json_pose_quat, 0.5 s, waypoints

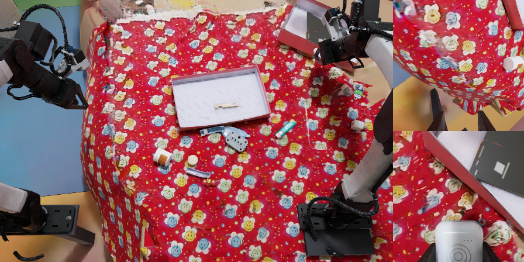R 463 -421 128, 47 12 -87, 24 -97 0, 44. L 266 280 178, 3 -40 -91, -44 -83 35, 34. Camera -152 -13 894, 43 -2 -90, -1 -100 1
{"right": {"position": [0.463, -0.421, 0.128], "rotation": [0.032, -0.960, -0.119, -0.250], "gripper": 0.044}, "left": {"position": [0.266, 0.280, 0.178], "rotation": [0.197, 0.953, -0.220, 0.063], "gripper": 0.034}}

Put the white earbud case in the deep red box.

{"right": {"position": [0.582, -0.515, 0.124], "rotation": [0.009, -0.962, 0.070, -0.265], "gripper": 0.036}, "left": {"rotation": [0.196, 0.954, -0.219, 0.060], "gripper": 0.035}}
